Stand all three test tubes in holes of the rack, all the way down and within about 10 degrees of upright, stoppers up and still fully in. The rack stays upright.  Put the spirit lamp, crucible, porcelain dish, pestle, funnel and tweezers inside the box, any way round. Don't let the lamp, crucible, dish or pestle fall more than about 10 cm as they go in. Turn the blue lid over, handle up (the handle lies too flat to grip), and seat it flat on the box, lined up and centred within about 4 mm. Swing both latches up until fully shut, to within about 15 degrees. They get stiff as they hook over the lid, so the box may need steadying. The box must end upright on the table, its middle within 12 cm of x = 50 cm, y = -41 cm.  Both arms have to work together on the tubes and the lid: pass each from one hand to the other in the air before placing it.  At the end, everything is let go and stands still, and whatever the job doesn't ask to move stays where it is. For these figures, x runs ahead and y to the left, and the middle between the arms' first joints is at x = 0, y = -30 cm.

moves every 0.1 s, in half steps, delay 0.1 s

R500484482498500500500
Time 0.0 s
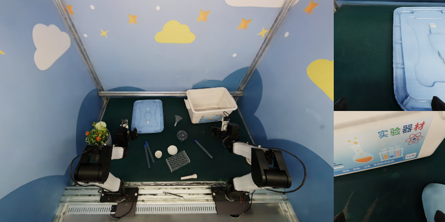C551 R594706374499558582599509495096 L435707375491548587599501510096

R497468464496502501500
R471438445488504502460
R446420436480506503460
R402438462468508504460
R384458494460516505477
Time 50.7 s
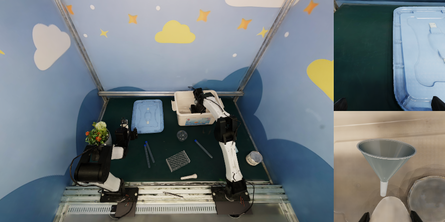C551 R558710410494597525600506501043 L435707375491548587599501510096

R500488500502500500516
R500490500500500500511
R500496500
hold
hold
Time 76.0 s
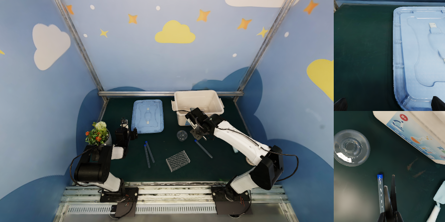C551 R552680356506589545579468552008 L435707375491548587599501510096

R564394653543528507500
R564390653545530506500
R566384653547530508500
R568382653547530508500
R572384652547532508500
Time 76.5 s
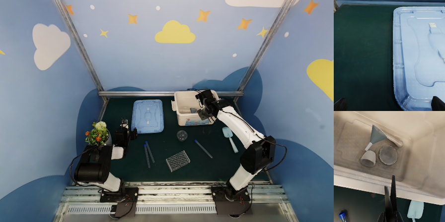C551 R565670384515581557588463529008 L435707375491548587599501510096

R574384652547534506500
R570426640539534505500
R567466631531534504500
R548530589508526501500
R529572557492518501500
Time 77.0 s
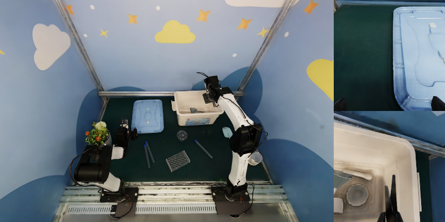C551 R579667412525573564592462507008 L435707375491548587599501510096

R513594527484510500500
R506598513482506500500
R501598510482506500500
R499608508480504501500
R497598506482504502500
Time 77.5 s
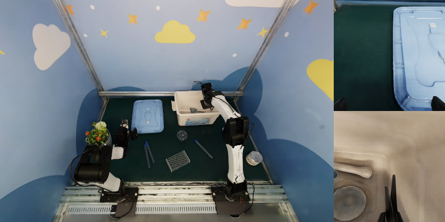C551 R582694416530583547592461510008 L435707375491548587599501510096

R497580506484504502500
R499540508494504503500
R500510514500504502500
R500482518506504503500
R501472520508504503500
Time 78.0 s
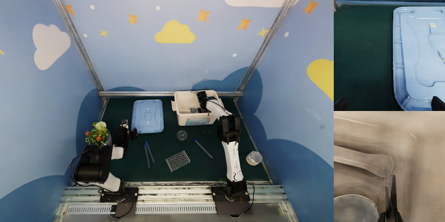C551 R581715414531589533591462517008 L435707375491548587599501510096

R501468520510504503500
R500466518510504503500
R500464518510504503500
R498464518510504503500
R498464518510504503500
R500464516510504503500
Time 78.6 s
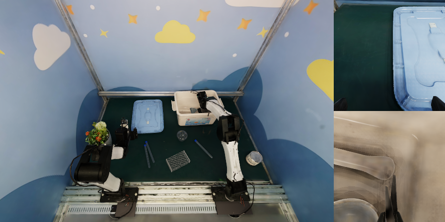C551 R581716414531589533591462517008 L435707375491548587599501510096

R500468514508504503500
R501476508506504503500
R501482506
R500490500
R500492500
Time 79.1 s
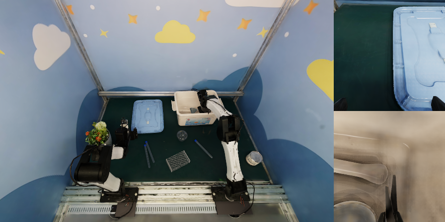C551 R581713416530588536592463513008 L435707375491548587599501510096

R500492500
R500492500
R500492500
R500492500
R500492500
R500492500
R500492500
R500494500
R500494500
R500494500500498500516
R500494500500498500516
R500494500500498500511
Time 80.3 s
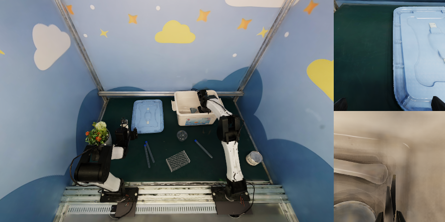C551 R581712416530588536592463513018 L435707375491548587599501510096

R500496500
hold
hold
R500476500504500499500
R500452500508500499500
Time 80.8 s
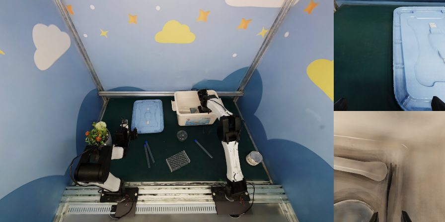C551 R581711417530588536592463513023 L435707375491548587599501510096

R500404500518500500500
R500368500524500501500
R495346495530500500500
R490342487532502500500
R469360466522494501538
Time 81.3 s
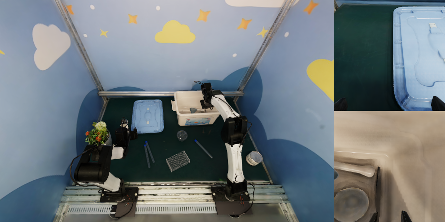C551 R581689416528583548593464508023 L435707375491548587599501510096

R447382446512486502538
R413420420495474505521
R393452403481466508500
R383480392473462509500
R381492386469460510500
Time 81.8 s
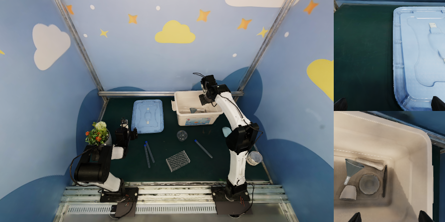C551 R569665404518580557593468517061 L435707375491548587599501510096

R380492382469460510500
R382492378469460512500
R382502378469458512500
R382508380470456514500
R391544389461458509500
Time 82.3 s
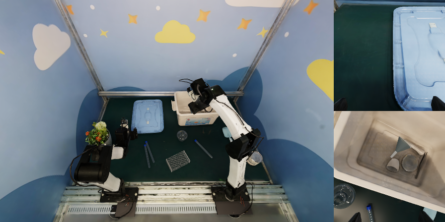C551 R546661381498589545586479546061 L435707375491548587599501510096

R400586396450460502500
R428632422442470489500
R449662446439476479500
R470670470445484477500
R483660480453486478500
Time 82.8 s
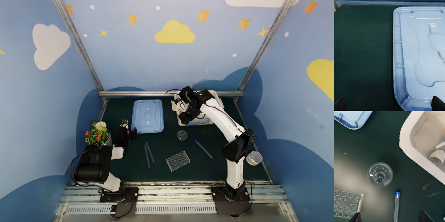C551 R532673366491597521575493566061 L435707375491548587599501510096

R490622483465490482500
R491590489474492487500
R493566491481494492500
R493554491485494494500
R493548493487496494500
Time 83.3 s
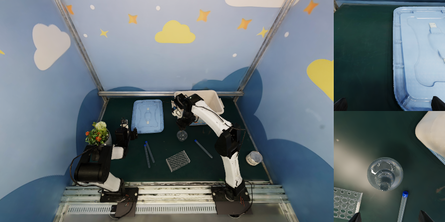C551 R531687365497600507572498569061 L435707375491548587599501510096

R493544493487496494500
R493544493487498494500
R493544493487498494500
R495538493489498495500
R495524493492498497500
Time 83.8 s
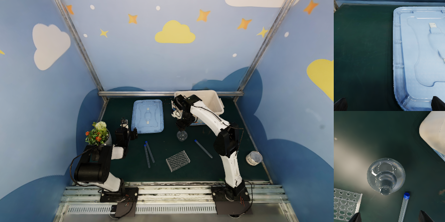C551 R530691365498600503572499570061 L435707375491548587599501510096

R497508494
R498502496
hold
hold
hold
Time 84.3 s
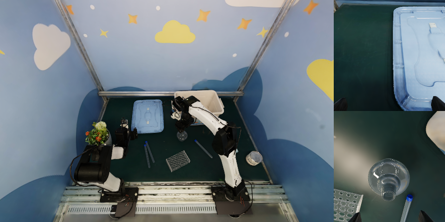C551 R530693364499600501571500570061 L435707375491548587599501510096

hold
hold
hold
R500496502
hold
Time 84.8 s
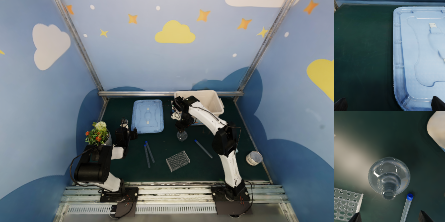C551 R530693364499600500571500570061 L435707375491548587599501510096

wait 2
R498520500
R498544500
R498562500
R498566500
R493548507506500503500
R491534509508500503500
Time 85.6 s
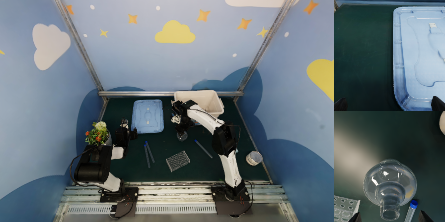C551 R531702362501600497571501570061 L435707375491548587599501510096

R491520509509500505500
R495516507506500503500
R501510504
R500504502
hold
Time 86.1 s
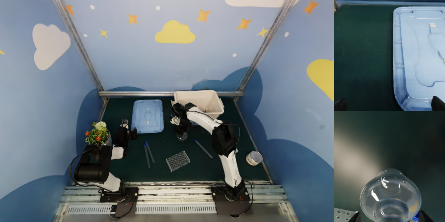C551 R529706364500600500571501571061 L435707375491548587599501510096

R504502498
R504502498
R506502497
R504498498
R502494502
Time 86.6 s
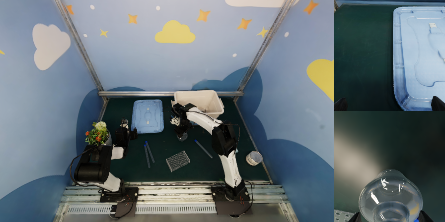C551 R530708363500600499571501571061 L435707375491548587599501510096

R501490504
R501488504
R502488502
R502490502
R502494500
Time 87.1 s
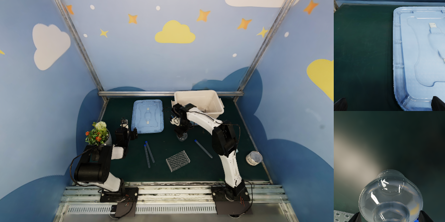C551 R529707363499600500571501571061 L435707375491548587599501510096

hold
hold
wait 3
R500502500500500500495
R500502500500500500495
R500500500500500500490
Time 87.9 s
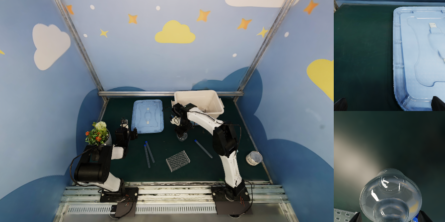C551 R530706363499600500571500571059 L435707375491548587599501510096

R500500502500500500490
R500500502500500500490
R500500502500500500490
R500500502500500500490
R500500502500500500490
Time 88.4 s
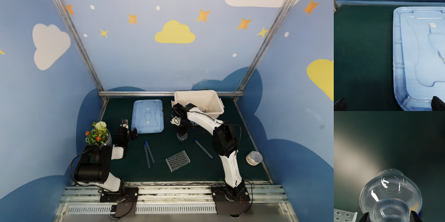C551 R530707363499600500571500571040 L435707375491548587599501510096

R500500500500500500490
R498500500500500500490
R498500500500500500495
R500500500500500500495
R498472500505502505495
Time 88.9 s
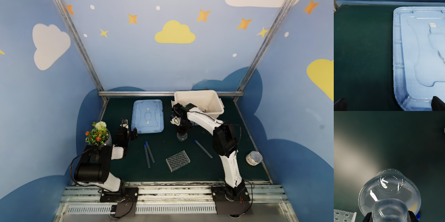C551 R530707363500600501571500571036 L435707375491548587599501510096

R498446502511504509505
R498396502520508518500
R498352502529512525500
R498322500534516528500
R498314500534518532500
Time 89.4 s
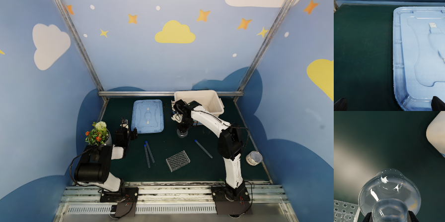C551 R530693364493599510572498569036 L435707375491548587599501510096

R497318510537520534500
R498324514537520534500
R506344548539528537500
R512360579541538541500
R523414622535552540500
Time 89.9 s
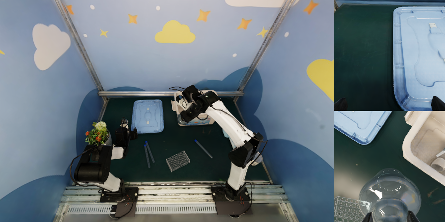C551 R530661366477591534580498560036 L435707375491548587599501510096

R526454656529562539500
R520496675525562537500
R516532688522560533500
R512566678520560532500
R511572670524560533500
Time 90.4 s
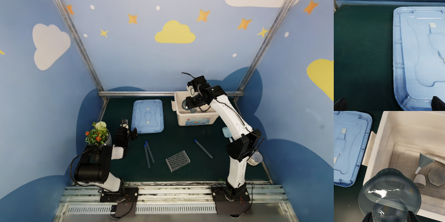C551 R538660390478583551596508528036 L435707375491548587599501510096

R506590642515546522500
R503610621501530510500
R499628589492516501500
R496632563490510497500
R495604539492506497500
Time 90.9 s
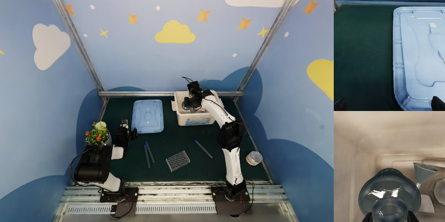C551 R541685409486586550599512506036 L435707375491548587599501510096

R494584533496506499500
R494564531
R494550529502504500500
R495536527
R497530527504504501500
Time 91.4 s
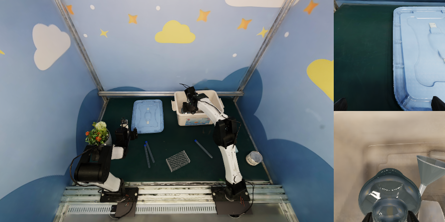C551 R541699410489590543599510505036 L435707375491548587599501510096

R497522527506504501500
R497518525506504501500
R495514525506504501500
R497512525506504503500
R497512525506504503500
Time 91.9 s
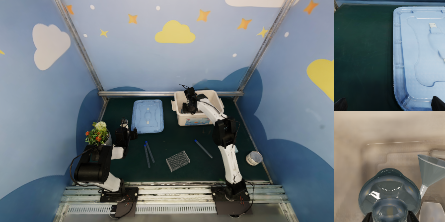C551 R541701410489590542599510504036 L435707375491548587599501510096

R495510525506504503500
R495508523506504501500
R496504519506502501500
R498492514506502501500
R499486510506500501500
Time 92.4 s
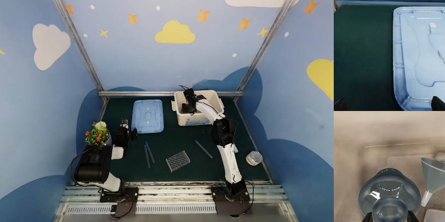C551 R540704412489590543599510503036 L435707375491548587599501510096

R501488504
R502492502
R502494500
R502494498
R502494498
R502494498
R502494498
R502494498
R502494498
R502494498
R500496498
R500496498
R500494498500500500516 L524500513494500499460
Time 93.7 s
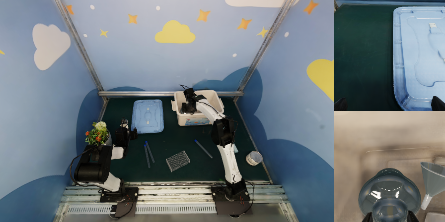C551 R540704413489589545599511503036 L435707375491548587599501510096

R500496498500500500516 L546498528490502497460
R500468498504500501511 L585496554479502495460
R500440498508500503500 L608500569471500492467
R505388491515500506500 L620514572461498491476
R512350482521500507500 L619526564453494492492
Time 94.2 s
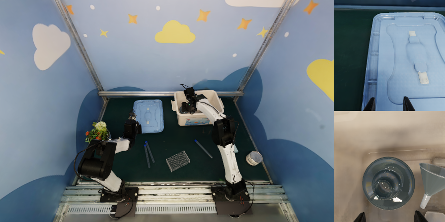C551 R540700413488588546599511503052 L451703386497552585600499504028

R527330460520500501518 L614536556449492494500
R541330442515500494518 L613540550447492497500
R556360420506498485510 L608540545447494497500
R567394407499498480500 L604540541445494499500
R567432407493498477500 L584540528450494500500
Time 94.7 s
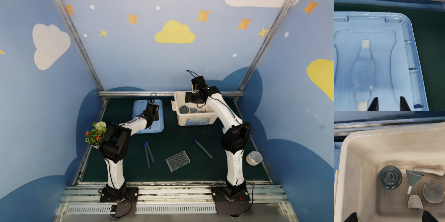C551 R545665406487579561599512506069 L480701405504569573600492502024

R564456413489500477500 L572540515454496502500
R548488433485500480500 L548544496458496503500
R536510451484500484500 L535542488462498503500
R522528469484500488500 L511542478470498504500
R514532482485500490500 L499536474476498505500
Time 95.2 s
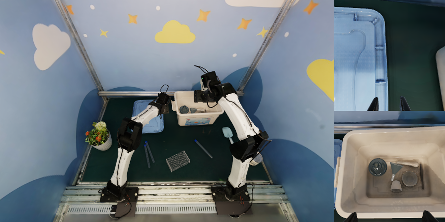C551 R555650393493578562600504506069 L495702413505579561599491504024

R509532489487498494500 L495532472482498504500
R505528493489498493500 L497526480486498504500
R503526496491500495500 L498522486488498503500
R501526496491500495500 L498520488490500503500
R499524496492500497500 L499518490492500501500
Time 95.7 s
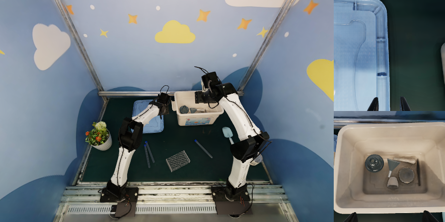C551 R556651392495579561600502506069 L495704411504583556600492505024

R500522498492500497500 L499512492
R500520500494500499500 L501508496
R498518502 L500506498
R497514504
R497510504
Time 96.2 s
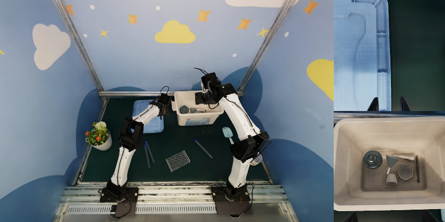C551 R556652391496581558600501506069 L495706410503585553600493505024

R497506504
R497506504
R499504504
hold
hold
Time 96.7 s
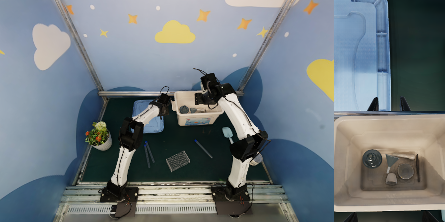C551 R556654391496582557600500506069 L495706410503585553600493505024

hold
hold
hold
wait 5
L503522512495500507500
L505546524489498511500
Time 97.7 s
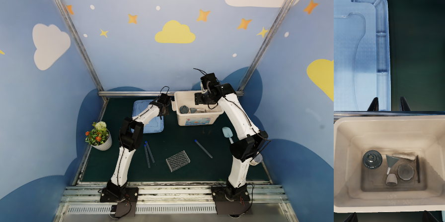C551 R556654392496582558600500506069 L495706410503585553600493505024

L504562530487498512500
L493572525486498514500
L485556510488498514500
L487534512493498511500
L485514508497498508500
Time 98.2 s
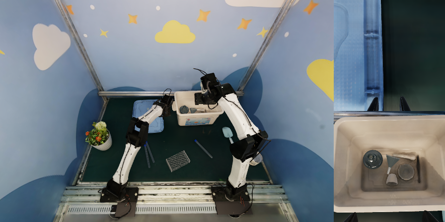C551 R556654392496582558600501506069 L497719416501588548600496506024

L485504510501498506500
L485500506501500506500
L485500506499500506500
L485500506499498506500
L485500506501498506500
